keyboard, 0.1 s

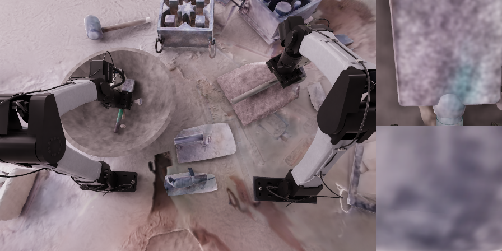R 335 674 376, 18 98 6, 43 -3 -90, 72. L -288 739 309, 3 97 22, 99 0 -13, 67. Camera 762, -2 96 27, 100 2 0

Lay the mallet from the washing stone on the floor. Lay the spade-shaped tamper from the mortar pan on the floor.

R> x5 L> x5
